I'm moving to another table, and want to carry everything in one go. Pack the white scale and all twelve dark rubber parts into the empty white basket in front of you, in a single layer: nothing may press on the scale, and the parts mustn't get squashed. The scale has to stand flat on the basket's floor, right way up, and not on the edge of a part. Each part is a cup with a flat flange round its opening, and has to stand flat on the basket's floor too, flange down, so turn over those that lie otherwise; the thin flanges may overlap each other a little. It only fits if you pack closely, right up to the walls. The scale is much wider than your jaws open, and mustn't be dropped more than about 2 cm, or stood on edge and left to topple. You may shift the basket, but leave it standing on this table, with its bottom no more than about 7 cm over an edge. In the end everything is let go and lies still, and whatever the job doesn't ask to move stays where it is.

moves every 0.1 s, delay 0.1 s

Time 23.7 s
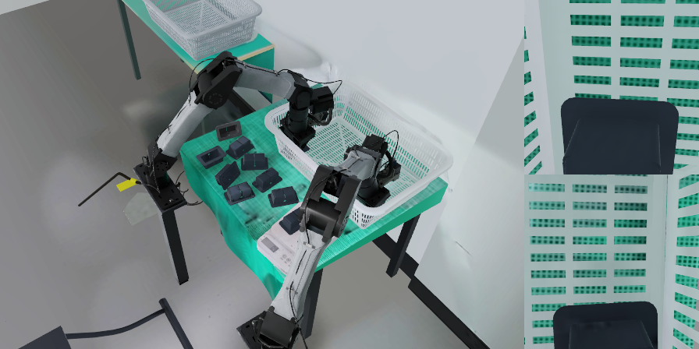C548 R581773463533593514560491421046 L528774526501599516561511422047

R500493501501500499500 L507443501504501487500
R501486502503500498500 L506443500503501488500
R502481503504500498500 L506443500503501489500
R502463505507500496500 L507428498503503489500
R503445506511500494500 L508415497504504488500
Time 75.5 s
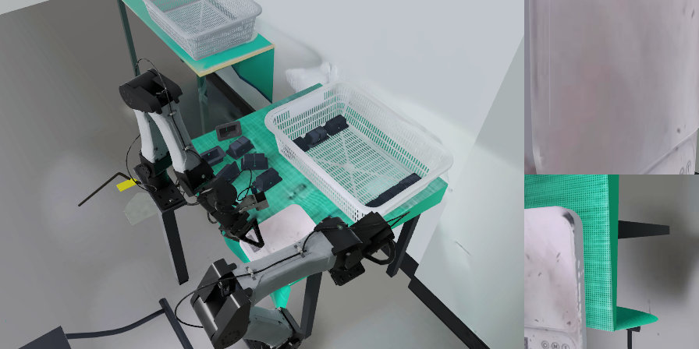C548 R543740398503586550549543424047 L497774431566566464542428445069

L501468487495504499489
L503468485495504498485
L504468484495503498490
L504471484495503498487
L503473484495503498491
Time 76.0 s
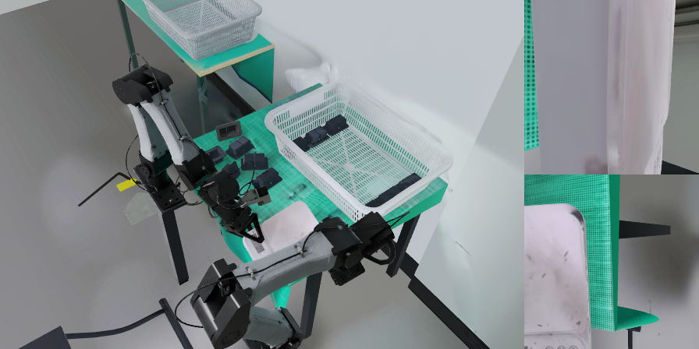C548 R543740398503586551549543424047 L499767429565566464542428445046

L500479486495503498460
L498485489496503499461
L495491492497502500476
L494494494497502500477
L495494494497502500477
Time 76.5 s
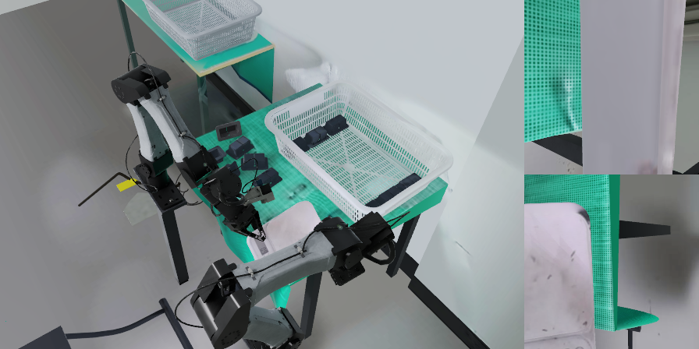C548 R543740398503586551549543424047 L501762427567564462541426446024

L495494494497502500490
L495494495497502500490
L495494495497502500490
L496495495
L498496497
L500498499
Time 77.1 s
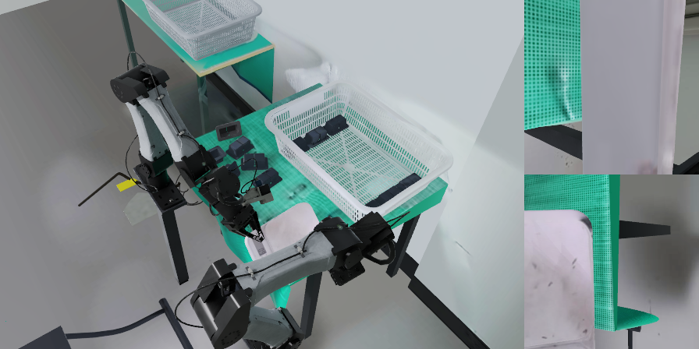C548 R543740398503586551549543424047 L500762426565564460541426447024

hold
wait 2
L503490503
L506480505
L509469505
L515460504
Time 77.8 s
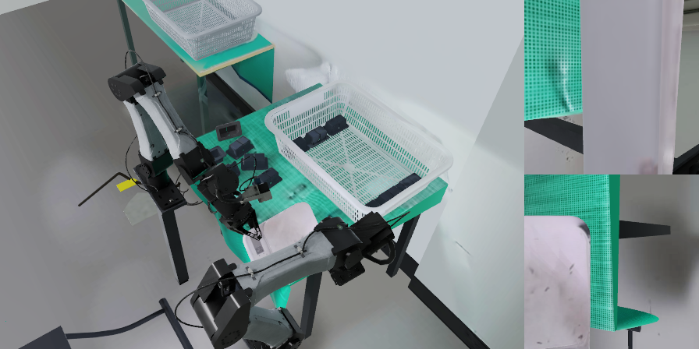C548 R543740398503586551549543424047 L498760426564566460542427446023

L518444503497500495490
L518432502494502492490
L517420500492503490490
L516415500492504490490
L518416505492504490490
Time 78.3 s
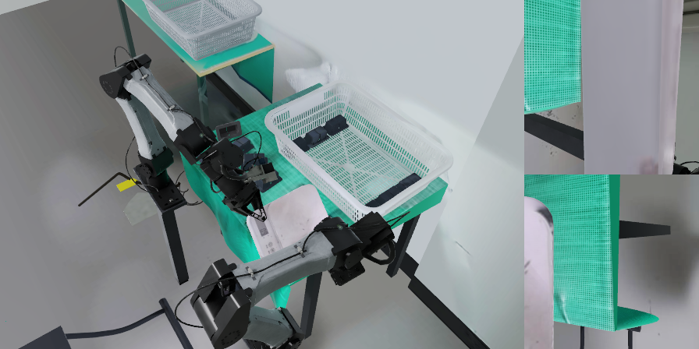C548 R543740398503586551549543424047 L502740428565563456540423450023

L520418510491505490490
L527429524493504492490
L531438533495505493490
L531457535497505494490
L529473531499506495490
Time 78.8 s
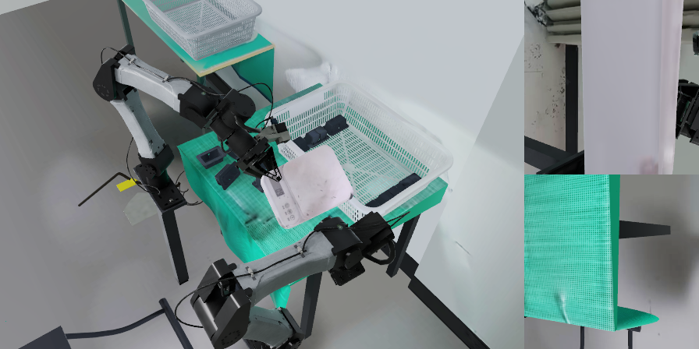C548 R543740398503586551549543424047 L512714439569553451535416458023

L527488527500508498490
L520496516501508500490
L521496517500507499490
L523492520500507497490
L528491528500506496490
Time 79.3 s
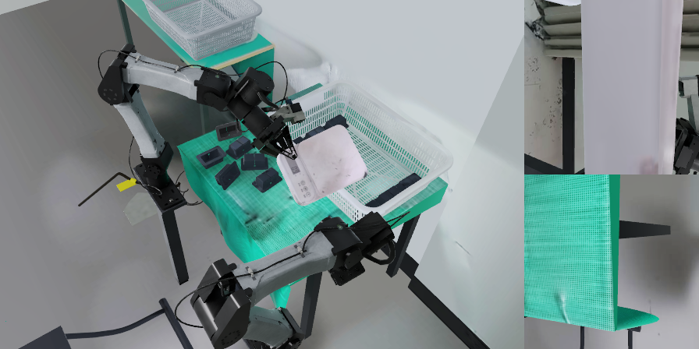C548 R543740398503586551549543424047 L521712451569552450535416459023

L522492522501505497490
L521494521500506497490
L523493523500507497490
L528493529500506497490
L522493522500505497490
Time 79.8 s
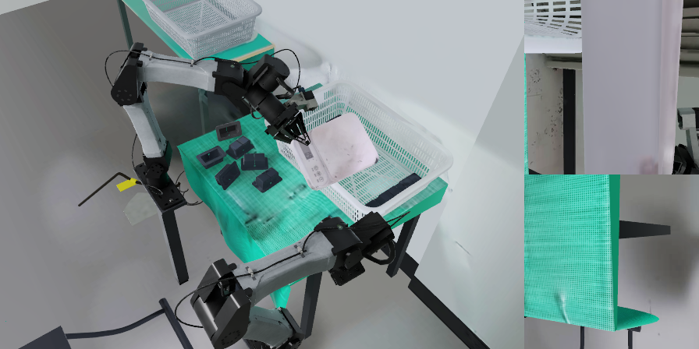C548 R543740398503586551549543424047 L530712463569552450534415459023

L522494522500506497490
L523493524499507497490
L528493530499506497490
L522495523499506497490
L521495522499506497490
